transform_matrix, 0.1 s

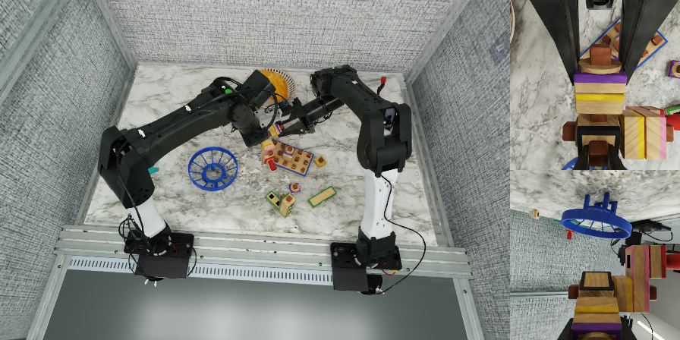R 324 -37 178, -36 84 -40, -88 -45 -14, 30. L 291 24 189, 29 -28 -92, -88 -45 -14, 13. Camera -173 11 865, 46 3 -89, 6 -100 0
right matrix: 0.294 -0.884 -0.362 0.324 -0.304 -0.446 0.842 -0.037 -0.906 -0.138 -0.400 0.178; gripper: 0.030
left matrix: 0.377 -0.881 0.287 0.291 -0.845 -0.454 -0.284 0.024 0.380 -0.135 -0.915 0.189; gripper: 0.013

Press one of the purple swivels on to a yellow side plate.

right matrix: 0.308 -0.881 -0.359 0.323 -0.291 -0.447 0.846 -0.037 -0.906 -0.156 -0.394 0.186; gripper: 0.000
left matrix: 0.374 -0.882 0.288 0.291 -0.843 -0.452 -0.291 0.023 0.386 -0.134 -0.913 0.191; gripper: 0.000
